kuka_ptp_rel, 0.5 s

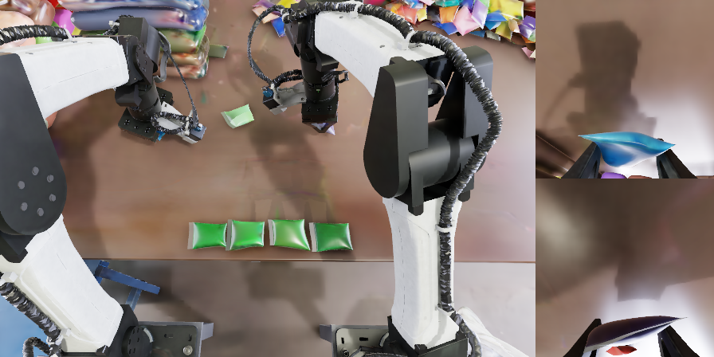R joints 17 136 117 -73 12 -66, 442 -114 47, 2 -21 -98, 99 -10 4, 49. L joints 0 116 80 -43 -13 107, 418 253 41, 20 22 -95, -95 28 -14, 48. Camera 55 1 565, 42 0 -91, 2 -100 0

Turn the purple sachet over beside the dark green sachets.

R: PTP_REL {A1 0.16, A2 0.50, A3 0.69, A4 -0.68, A5 0.01, A6 0.26}
R: GRIP(44.8)
L: PTP_REL {A1 -0.16, A2 0.16, A3 -0.03, A4 -0.01, A5 0.03, A6 0.06}
L: GRIP(43.5)
